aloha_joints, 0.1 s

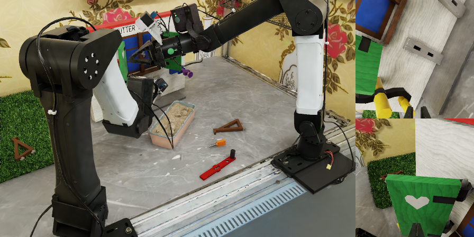R joints 28 104 68 17 -36 -10, 397 38 224, 37 89 -26, 92 -38 -1, 0. L joints -47 100 32 46 -33 45, 356 77 103, 93 -17 -32, -36 -49 -80, 10. Camera -355 291 545, 73 -39 -56, -47 -88 0
[-0.813, 1.747, 0.562, 0.797, -0.576, 0.781, 0.11, 0.495, 1.810, 1.193, 0.292, -0.637, -0.179, 0.00]

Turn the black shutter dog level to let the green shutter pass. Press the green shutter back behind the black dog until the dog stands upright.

[-0.818, 1.889, 0.622, 0.914, -0.688, 0.933, 0.10, 0.498, 1.806, 1.216, 0.258, -0.655, -0.202, 0.00]
